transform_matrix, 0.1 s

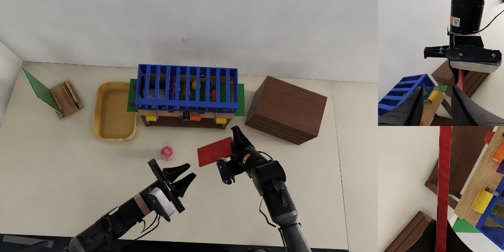R 365 -166 235, 51 17 -84, 74 42 53, 4. L 264 -23 333, 62 -78 -8, -69 -50 -52, 26. Camera 195 -3 1002, 28 -2 -96, 5 -100 3
right matrix: -0.444 0.738 0.508 0.365 0.891 0.422 0.167 -0.166 -0.091 0.527 -0.845 0.235; gripper: 0.004
left matrix: -0.367 -0.692 0.622 0.264 -0.381 -0.498 -0.779 -0.023 0.849 -0.523 -0.081 0.333; gripper: 0.026

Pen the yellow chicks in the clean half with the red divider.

right matrix: -0.443 0.746 0.498 0.367 0.893 0.415 0.174 -0.166 -0.077 0.522 -0.850 0.232; gripper: 0.000
left matrix: -0.378 -0.709 0.595 0.274 -0.376 -0.470 -0.798 -0.048 0.846 -0.526 -0.089 0.315
